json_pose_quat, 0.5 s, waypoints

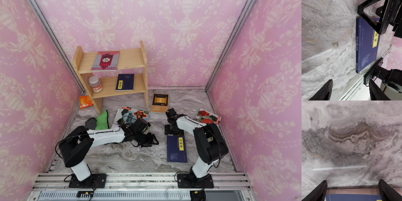R 290 -211 17, 16 -3 -99, -6 -100 2, 77. L 193 -73 69, -8 -70 -71, -7 -71 70, 59. Camera -123 -57 885, 64 0 -77, 0 -100 0
{"right": {"position": [0.290, -0.211, 0.017], "rotation": [0.012, 0.996, -0.028, 0.081], "gripper": 0.077}, "left": {"position": [0.193, -0.073, 0.069], "rotation": [0.380, 0.924, -0.047, -0.025], "gripper": 0.059}}

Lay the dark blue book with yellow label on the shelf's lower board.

{"right": {"position": [0.284, -0.213, 0.054], "rotation": [-0.013, 0.994, -0.090, 0.065]}, "left": {"rotation": [0.380, 0.923, -0.047, -0.024], "gripper": 0.060}}
